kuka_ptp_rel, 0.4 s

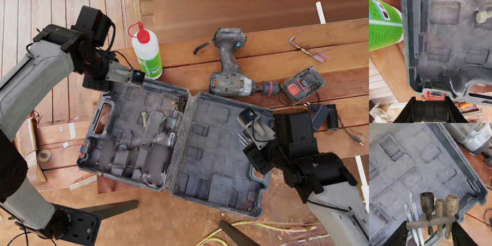R joints 24 88 61 -41 -4 -26, 312 -159 110, 31 23 -92, 75 -65 10, 57. L joints -6 113 90 -58 1 83, 409 266 92, 16 -4 -99, -99 -2 -16, 38. Camera 157 -1 769, 25 5 -97, 22 -98 0

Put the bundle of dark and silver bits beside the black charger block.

R: PTP_REL {A1 -5.29, A2 -1.45, A3 -2.12, A4 0.53, A5 0.81, A6 3.95}
R: GRIP(41.4)
L: PTP_REL {A1 -2.09, A2 -8.47, A3 -9.48, A4 1.86, A5 6.05, A6 -3.74}
L: GRIP(22.3)
